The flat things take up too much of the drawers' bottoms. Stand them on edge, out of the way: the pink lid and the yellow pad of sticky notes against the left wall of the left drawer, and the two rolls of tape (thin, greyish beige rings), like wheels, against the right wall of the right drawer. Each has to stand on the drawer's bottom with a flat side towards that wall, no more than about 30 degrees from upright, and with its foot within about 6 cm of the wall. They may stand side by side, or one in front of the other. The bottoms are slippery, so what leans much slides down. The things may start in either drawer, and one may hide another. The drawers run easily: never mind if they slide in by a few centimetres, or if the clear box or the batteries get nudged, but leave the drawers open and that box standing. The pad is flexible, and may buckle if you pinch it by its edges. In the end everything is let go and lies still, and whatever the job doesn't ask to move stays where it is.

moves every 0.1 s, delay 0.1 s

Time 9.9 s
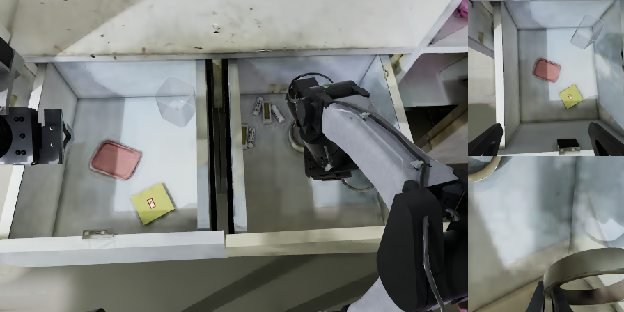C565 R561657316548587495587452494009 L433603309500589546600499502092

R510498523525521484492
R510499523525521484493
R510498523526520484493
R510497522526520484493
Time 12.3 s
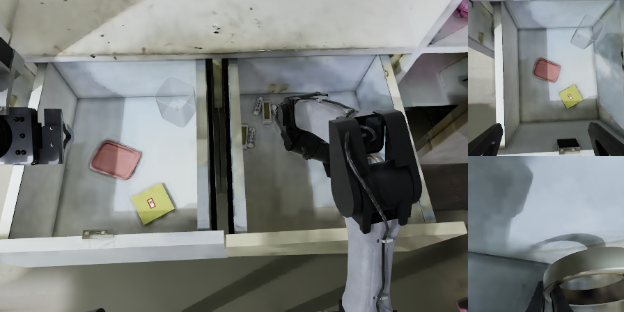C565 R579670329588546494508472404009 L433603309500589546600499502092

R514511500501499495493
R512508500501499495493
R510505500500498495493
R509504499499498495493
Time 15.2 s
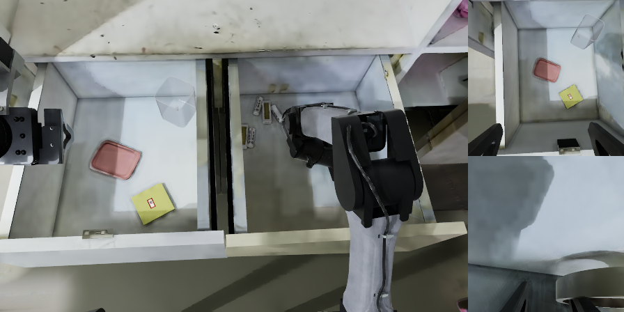C565 R584675329591542496508474404042 L433603309500589546600499502092

R494496500
R492496500
R494496499
R494495499
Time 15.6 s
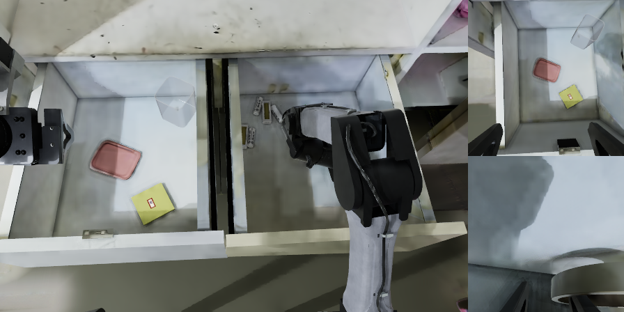C565 R584675329591541496507474404042 L433603309500589546600499502092

R494494500
R494494500
R494494500
R494494500
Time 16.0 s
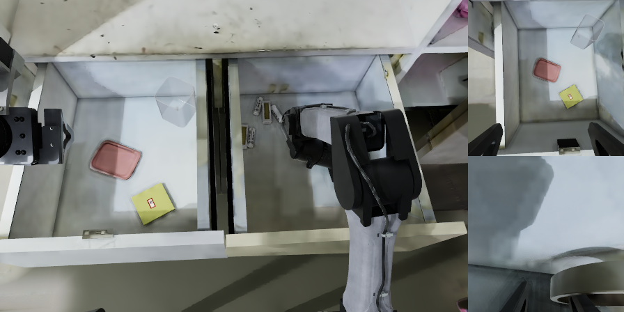C565 R584675329591541495507474404042 L433603309500589546600499502092

R495495500
R497497500
hold
hold
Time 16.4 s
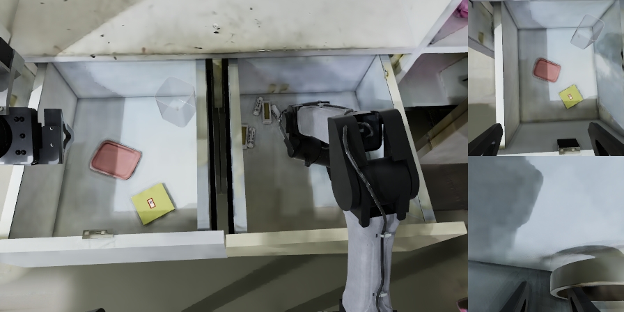C565 R582674329591541496507474404042 L433603309500589546600499502092

hold
hold
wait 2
R492497500
R484494500
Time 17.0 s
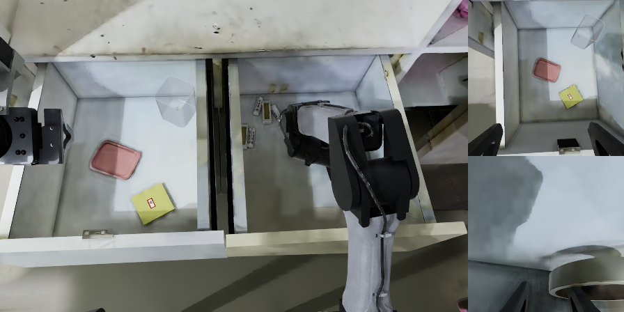C565 R582674329591542495507473404042 L433603309500589546600499502092

R474488500500499502500
R468483498499499503500
R471477495496497508500
R476472494494494513500
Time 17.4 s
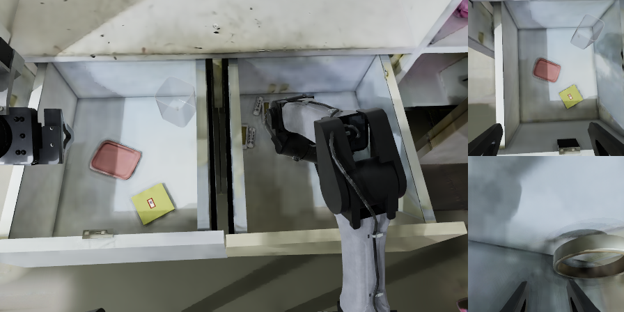C565 R574671330590544498510474404042 L433603309500589546600499502092

R483471497493491518500
R485468502494488522500
R486475505494486523500
R487485508494484524500
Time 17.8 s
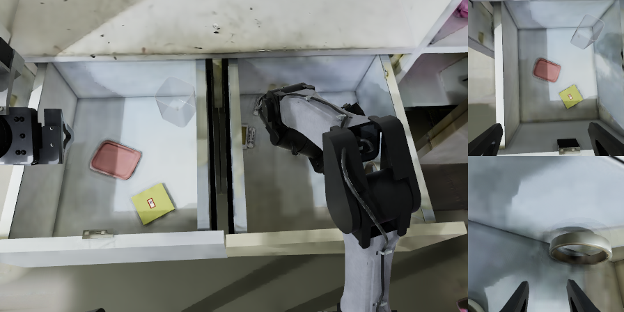C565 R567663330582557501522471407042 L433603309500589546600499502092

R489491509494483524500
R490491511496482525500
R492489513498482525500
R493488515500481525500
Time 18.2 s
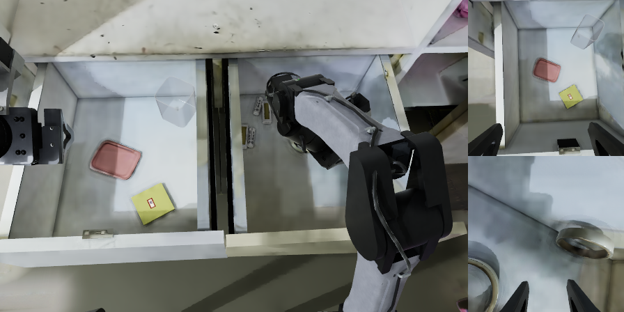C565 R563660330567574505541469414042 L433603309500589546600499502092

R491488517501480525500
R490489518502479524500
R490491517503479524500
R490492517504478524500
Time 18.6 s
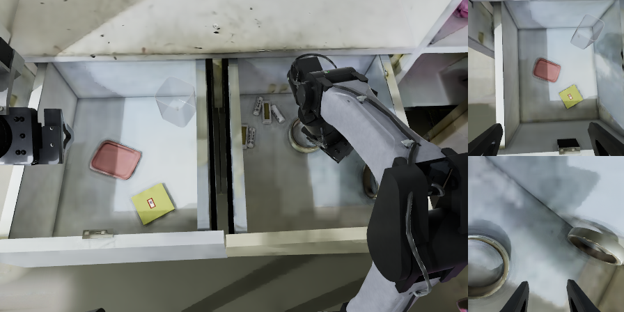C565 R562658332547588509560476424042 L433603309500589546600499502092

R489494523505478524500
R488495532506477523500
R488500540507478520500
R489502545509481516500
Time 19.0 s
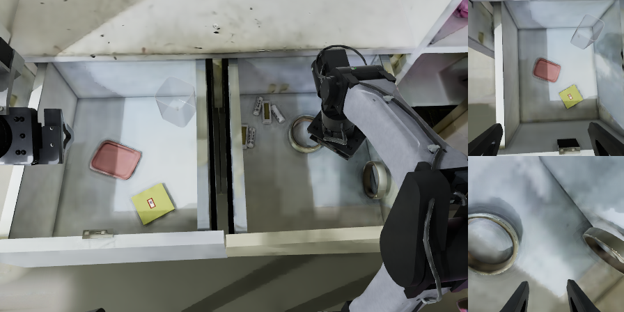C565 R560659333525596509576486437042 L433603309500589546600499502092

R491506546509484512500
R494505536509488509500
R496504530510492506500
R499502527511495505500
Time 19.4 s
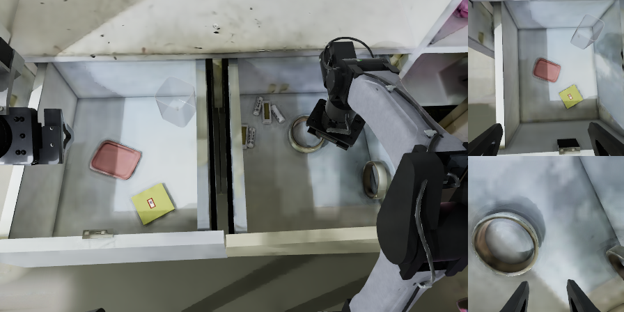C565 R558663340514599510585494447042 L433603309500589546600499502092

R500504526511496504500
R501507524509497503500
R501509522509497503500
R502509520508498503500
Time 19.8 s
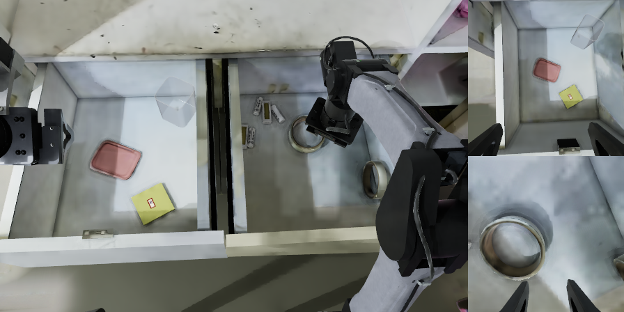C565 R557664342511599512586496450042 L433603309500589546600499502092

R502509519509498503500
R502509518508498503500
R502508516508498502500
R502505516508498502500
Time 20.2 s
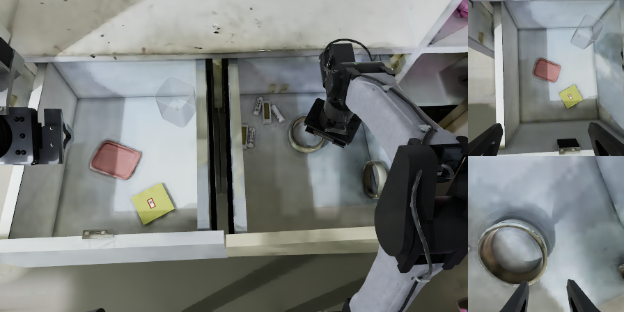C565 R557666343511599513587497450042 L433603309500589546600499502092

R503503515507499502500
R503501515507499502500
R503501515507499502500
R503500515508499502500
